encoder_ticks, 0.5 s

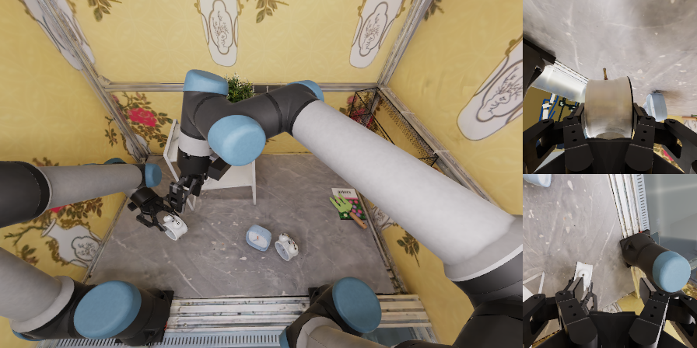R joints -147 -100 99 -87 -66 -218, 212 115 373, -26 31 -92, -90 27 34, 65. L joints -180 -81 127 -88 -133 -44, 273 269 126, -54 -68 -49, 83 -52 -19, 49. Camera -65 -63 799, 65 -2 -76, -2 -100 1
380,912,3177,1062,1293,-432,65,-1,1121,3492,1049,533,1543,49

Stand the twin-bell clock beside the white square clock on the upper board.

380,912,3177,1062,1293,-432,65,59,1086,3409,1195,578,1593,8
